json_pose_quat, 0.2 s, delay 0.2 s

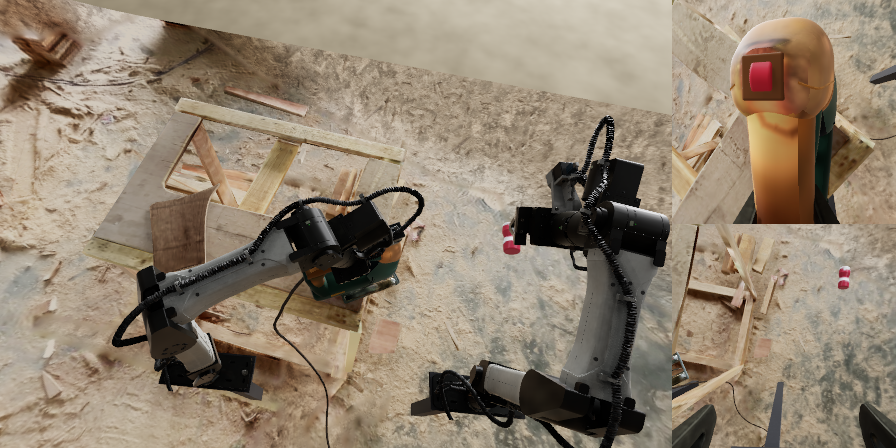R 274 -351 999, 47 1 -88, 1 -100 -1, 94. L 218 -3 928, 36 -24 -90, -87 -43 -23, 29. Camera -102 14 1655, 47 3 -88, 9 -100 1
{"right": {"position": [0.274, -0.351, 0.999], "rotation": [0.005, -0.970, -0.004, -0.241], "gripper": 0.094}, "left": {"position": [0.218, -0.003, 0.928], "rotation": [0.002, 0.817, -0.533, 0.220], "gripper": 0.029}}

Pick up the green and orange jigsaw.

{"left": {"position": [0.220, -0.007, 0.917], "rotation": [-0.001, 0.819, -0.533, 0.213], "gripper": 0.000}}
